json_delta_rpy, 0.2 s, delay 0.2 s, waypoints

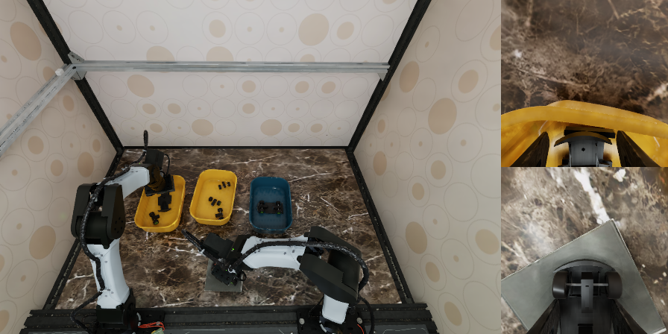R 155 28 18, 15 25 -96, 86 -50 0, 49. L 481 301 25, 38 9 -92, 23 -97 1, 64. Camera -116 -44 866, 65 -2 -76, -2 -100 2

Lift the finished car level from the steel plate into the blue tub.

{"right": {"position": {"x": -4.6, "y": -11.8, "z": 43.5}, "rotation": {"roll": -2.2, "pitch": 1.6, "yaw": -0.7}, "grip": 0.47}, "left": {"position": {"x": -0.2, "y": -0.1, "z": 0.2}, "rotation": {"roll": -0.4, "pitch": 0.0, "yaw": -0.2}, "grip": 0.68}}
